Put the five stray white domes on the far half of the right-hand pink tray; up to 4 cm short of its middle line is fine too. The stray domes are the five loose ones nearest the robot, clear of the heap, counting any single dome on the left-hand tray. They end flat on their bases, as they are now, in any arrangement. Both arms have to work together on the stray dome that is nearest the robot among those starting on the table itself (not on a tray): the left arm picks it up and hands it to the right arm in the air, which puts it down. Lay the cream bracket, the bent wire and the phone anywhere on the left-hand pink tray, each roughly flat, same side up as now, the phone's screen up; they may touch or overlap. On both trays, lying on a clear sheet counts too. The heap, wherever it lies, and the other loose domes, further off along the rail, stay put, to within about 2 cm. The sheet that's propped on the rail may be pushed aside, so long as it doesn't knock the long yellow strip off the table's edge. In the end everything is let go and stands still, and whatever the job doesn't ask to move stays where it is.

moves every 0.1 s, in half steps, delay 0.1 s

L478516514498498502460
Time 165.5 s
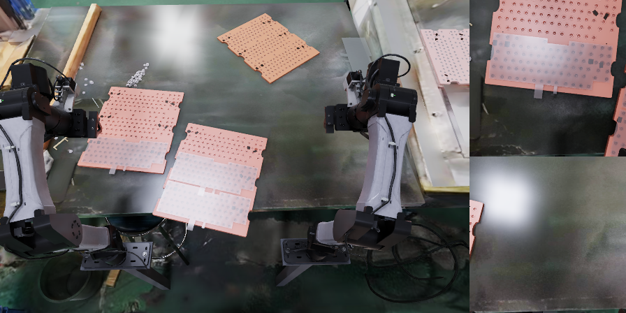C559 R571660372500589546600500500092 L393662369501590544600499500092

L457534527494496501460
L440548538491494502460
L447542535494496501467
L449540535495498503477
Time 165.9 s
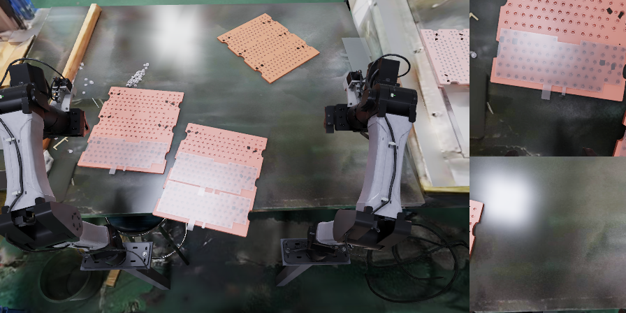C559 R571660372500589546600500500092 L387667372499591540600499504035

L446538537497500503493
L437546543495498503500
L447540535
L447540535495500503500
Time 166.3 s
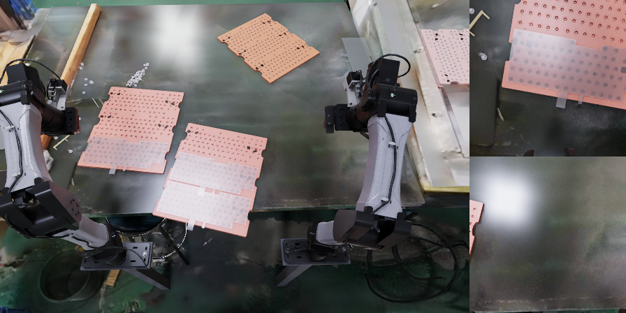C559 R571660372500589546600500500092 L379673378497593537600500507021

L445540535497498503500
L435546541495496503500
L443538534495498503500
L442534536497498505500
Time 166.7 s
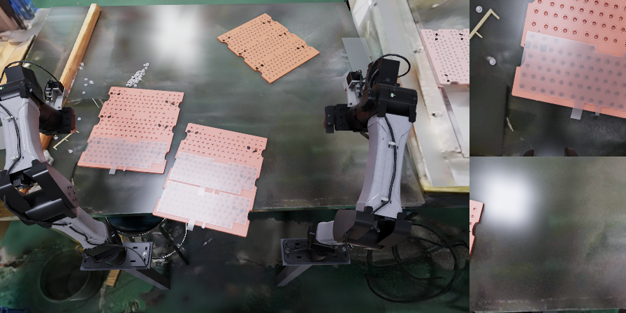C559 R571660372500589546600500500092 L371681383497594533600500510021

L438528539499498506500
L428528545498496508500
L436522537498496508500
L437528535496496507500
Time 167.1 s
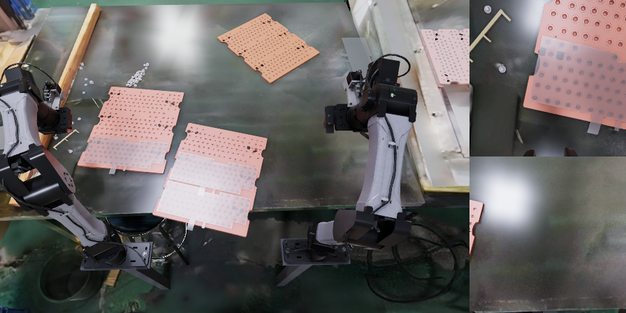C559 R571660372500589546600500500092 L363689388496596529599500512021

L434528536496496507500
L424534544496496507500
L437530533497496505500
L438532531495496505500
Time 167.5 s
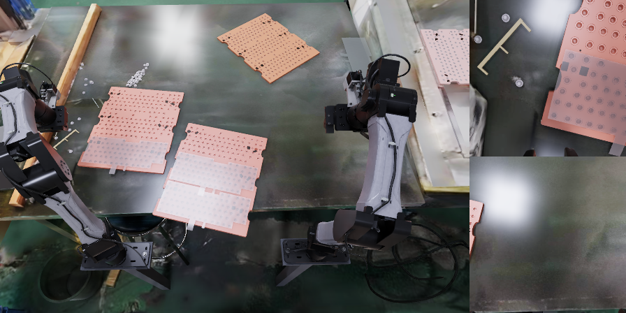C559 R571660372500589546600500500092 L354695394494596526599502515021

L435530532495496505500
L426536538492496506500
L439536525491496504500
L443542518489496502500
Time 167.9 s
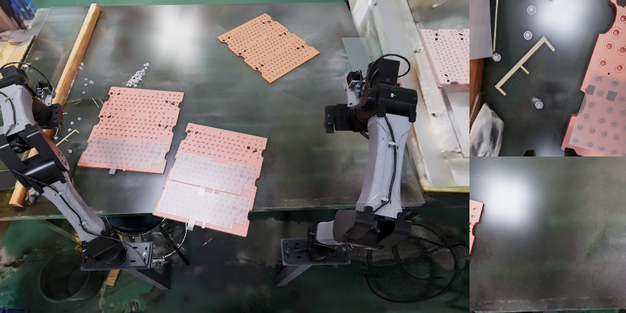C559 R571660372500589546600500500092 L345701401491597525598504517021

L443542518489494502500
L435548524487494503500
L448544511485494501500
L461554499482496496500
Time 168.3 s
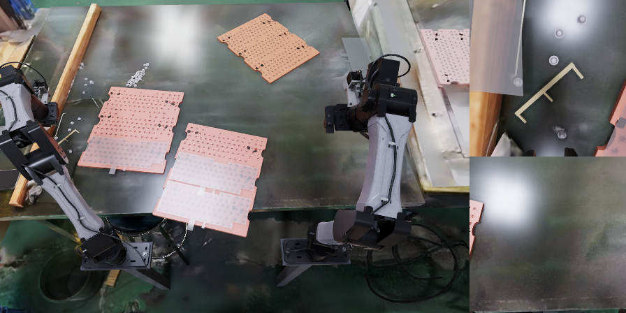C559 R571660372500589546600500500092 L336707409488596524598507520021

L472554487481496494500
L478542487485498494500
L488546481483498492500
L495544476483500492500
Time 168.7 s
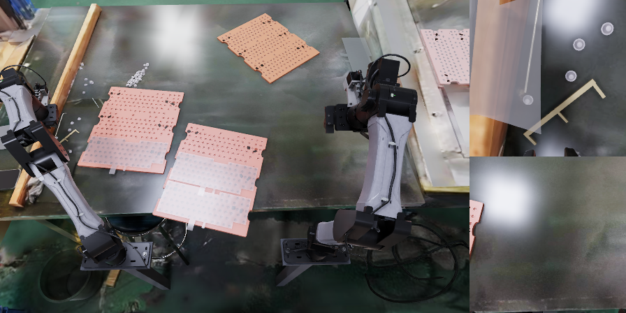C559 R571660372500589546600500500092 L331714411488597519597507521021

L497542479483500492500
L497534479485500494500
L497532479487500495500
L497528479487500495500
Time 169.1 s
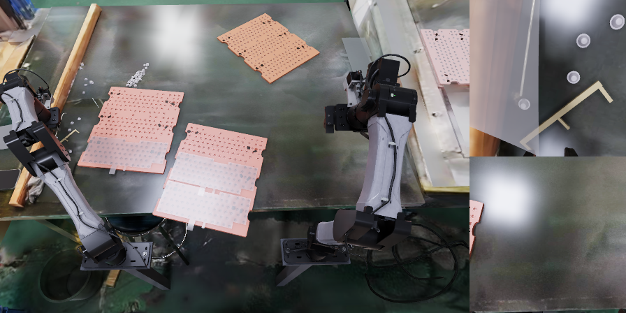C559 R571660372500589546600500500092 L331719411490598516598506521021

L499530479487500493500
L499534479487500493500
L499536477487500493500
L499532477487500493500
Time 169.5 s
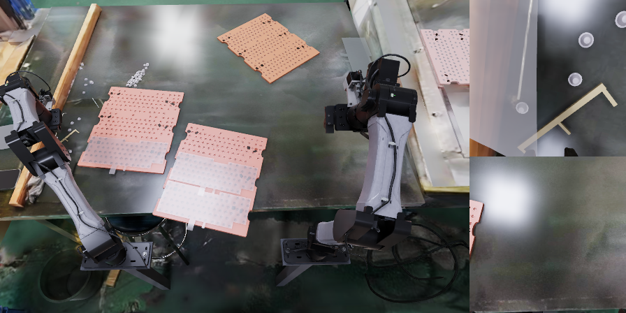C559 R571660372500589546600500500092 L331722411491599514598506521021

L499530479487500493500
L499528479489500493500
L499522479489500495500
L499514477491500496500
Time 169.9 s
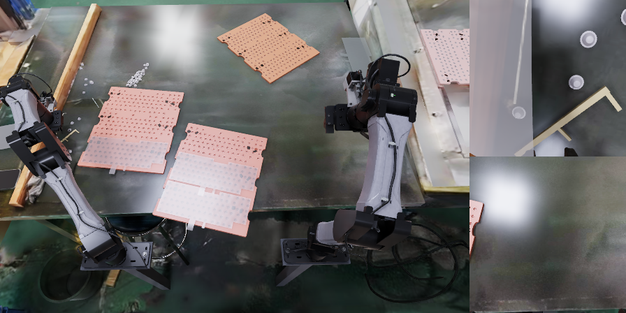C559 R571660372500589546600500500092 L331724411492599513598505521021

L499514477491500496500
L499514477491500496500
L499514477491500496500
L499514477491500496500
L501514480491500496500
L502512482493500496500
L503512486493500496500
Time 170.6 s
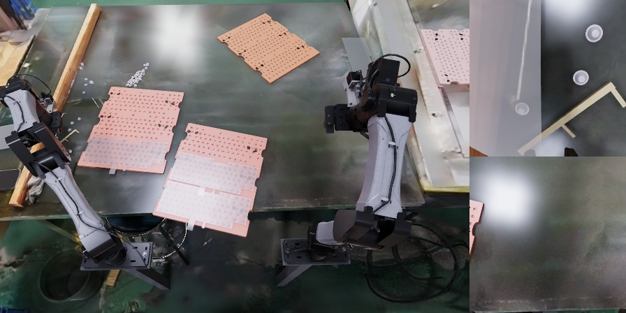C559 R571660372500589546600500500092 L330724409492599512598505521021

L504512491495502497500
L504510493
L503510495
L503510495
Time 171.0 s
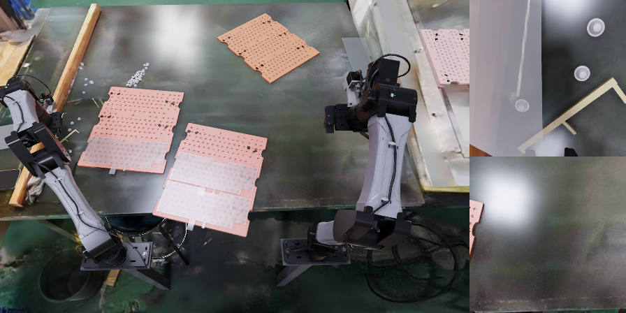C559 R571660372500589546600500500092 L331724409493599511598505521021

L503510495
L503510495
L503510495
L503508495
L503504497
hold
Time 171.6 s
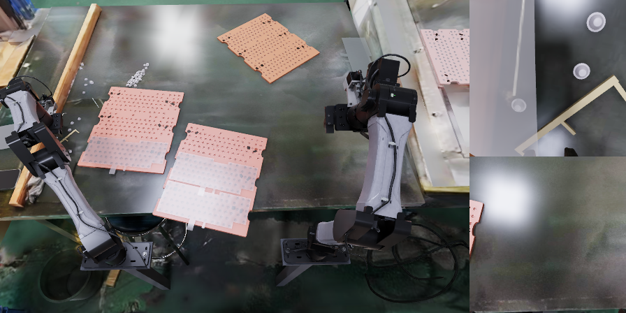C559 R571660372500589546600500500092 L331726408494599509598504520021

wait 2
L500498500497546505500
L500498500494594509500
L500498500491632514500
L500498502490652516500
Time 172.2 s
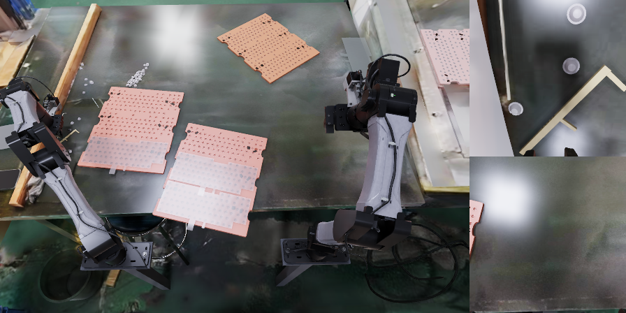C559 R571660372500589546600500500092 L331726408494599509600506497021

L500498502493614513500
L500498502496572507500
L500498502499538504500
L500498502500520502500
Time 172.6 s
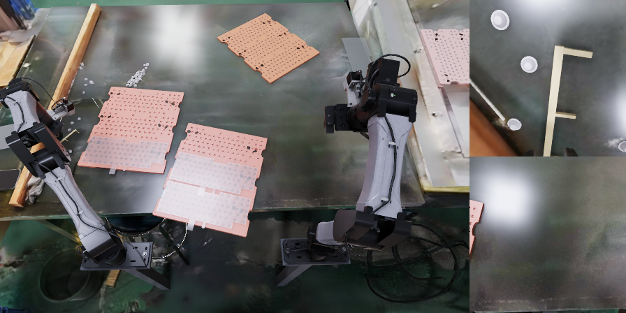C559 R571660372500589546600500500092 L331726407494599509584510447021

L500498502500510500500
hold
hold
L499496504
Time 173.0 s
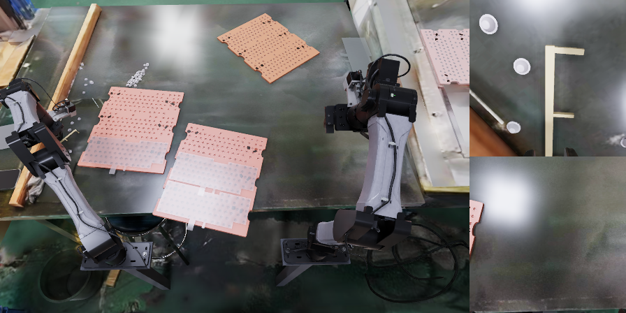C559 R571660372500589546600500500092 L331726407494599508581509442021

L499494506
L497494503
L500496502
hold
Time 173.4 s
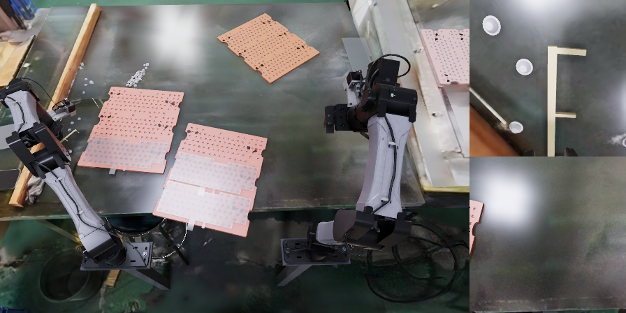C559 R571660372500589546600500500092 L331726408494599509581510442021

hold
L498506500
L497514497498500500500
L495522495
L493528494
L493534494497500497500
L493534496
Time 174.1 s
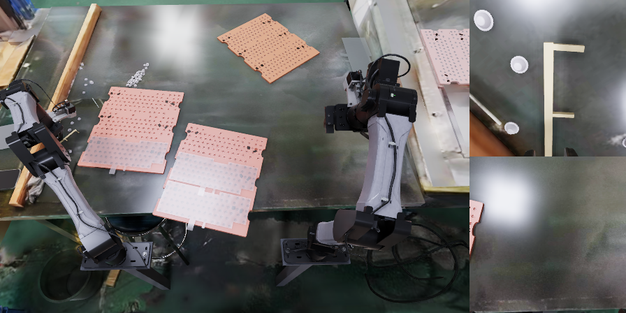C559 R571660372500589546600500500092 L331727406495600507581508442021

L494528501
L493522503500500500500
L493522503
L495522503
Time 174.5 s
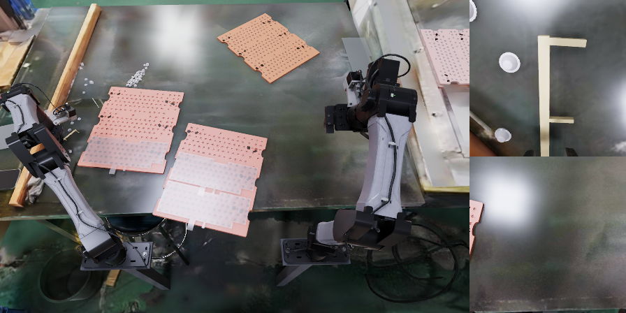C559 R571660372500589546600500500092 L330731405496600505581506442021

L495522503500500500500
L495524503
L497522503
L497518503
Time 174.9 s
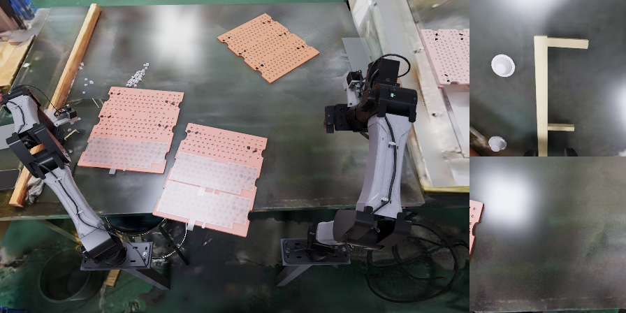C559 R571660372500589546600500500092 L330733405497600504581505442021

L495512505
L495512505
L495512505
L495512505
L495512505
L495512505
L495512505502500502486
L495512505502500502486
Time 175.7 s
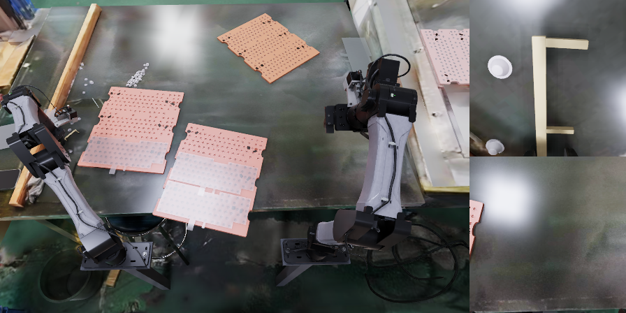C559 R571660372500589546600500500092 L330733405497600504581505442017

L497512505502500500494
L497512505
L497512505
L497512503
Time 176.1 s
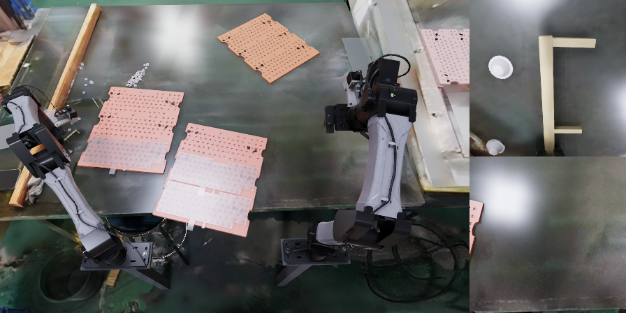C559 R571660372500589546600500500092 L330733405497600504581505442006

L497512503502500502507
L495512503
L497512503
L497512505
L497512503
L497512503
L497512505
L497512505
L497512505
L497512505
L497512505
L497512505
L497512505
L499512504
L500512502
L497478505505500503500
L494444507512500509500
L493412511518500512500
L491382514525500518500
L489352522530500521500
L489332522535500525500
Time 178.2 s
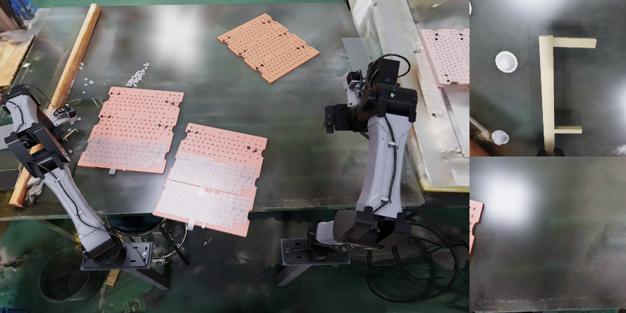C559 R571660372500589546600500500092 L330729405495600507581508442006

L491360521530500521500
L508356520529504519500
L522350521529508519500
L548360521525504516500
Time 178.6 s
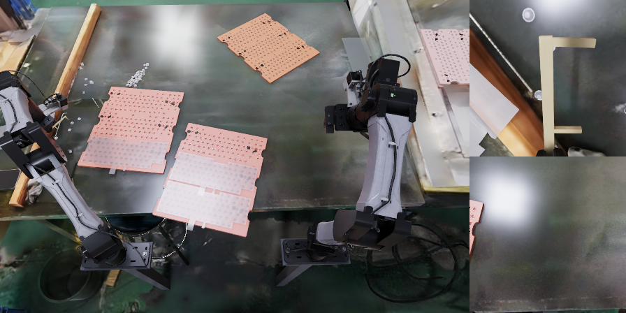C559 R571660372500589546600500500092 L329714407487598517580521443006

L569362520524500512500
L590374519521496509500
L604408512514488501500
L607436500509480496500
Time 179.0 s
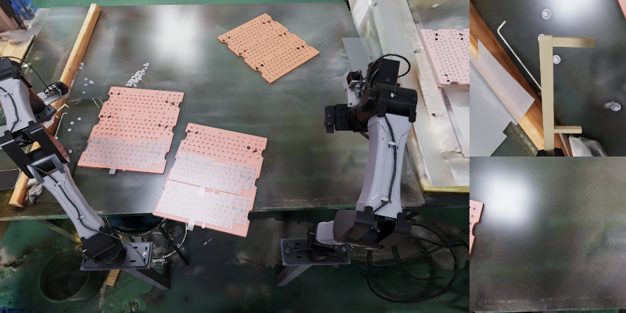C559 R571660372500589546600500500092 L337700410483595525577529444006

L605450491506474491500
L574452490507478495500
L574446492507476495500
L580444490508476494500
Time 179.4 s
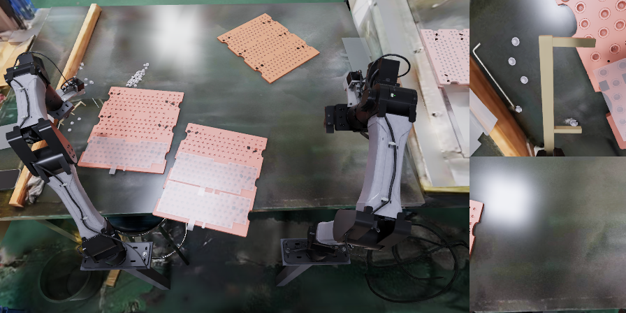C559 R571660372500589546600500500092 L351700411486596522582524448006

L596446485506474491500
L583446486508480494500
L586448485508478494500
L584450482506474493500
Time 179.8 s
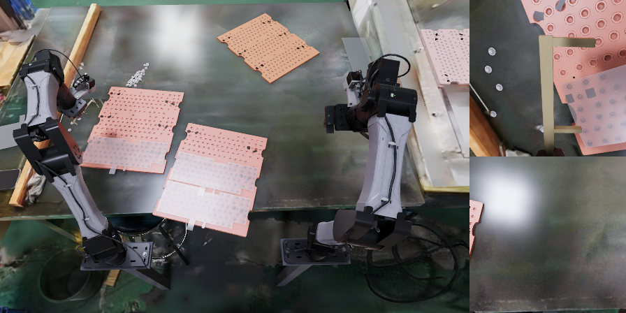C559 R571660372500589546600500500092 L363699411488597520587520454006

L595454481504472491500
L578454483506478493500
L583458480506476491500
L583460476504472491500
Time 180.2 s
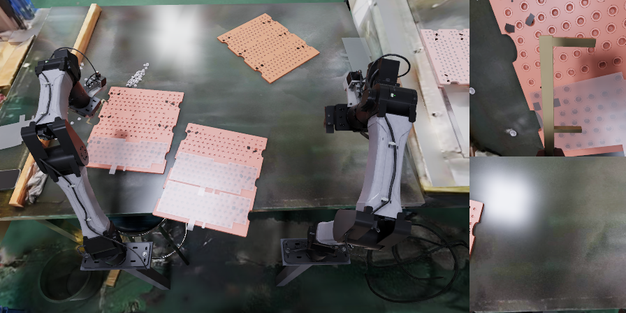C559 R571660372500589546600500500092 L374699410490598517591516462006

L594462474503468488500
L579460479506474491500
L582462476505474489500
L584462474505472487500
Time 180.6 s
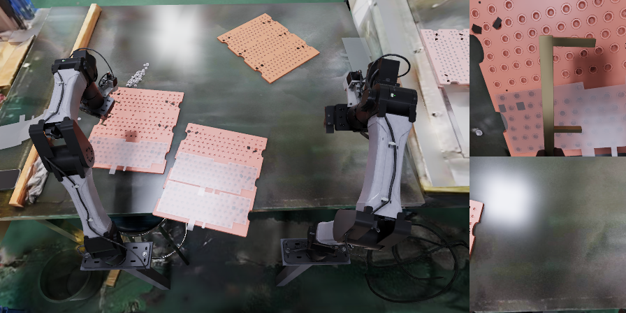C559 R571660372500589546600500500092 L386700409493599513595511471006

L594464474506470485500
L579462477505476487500
L584474482503476486500
L584486491502474484500
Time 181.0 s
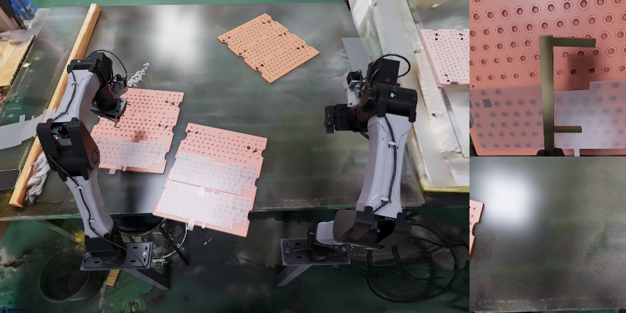C559 R571660372500589546600500500092 L396701408494599511598508480006

L580492492500474484500
L569516503495482487500
L554538514490488490500
L537560527485492493500
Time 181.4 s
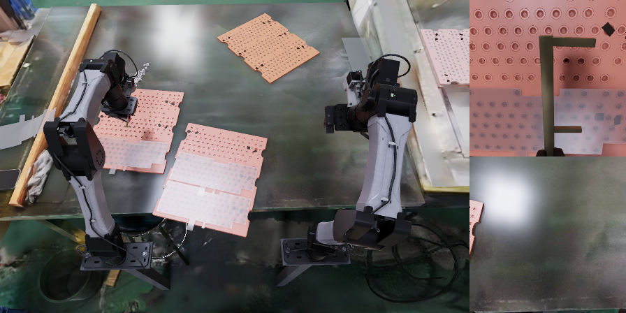C559 R571660372500589546600500500092 L405703408497599510599504489006

L531566536483494494500
L529550533487496493500
L530536529491498494500
L531520517495498495500
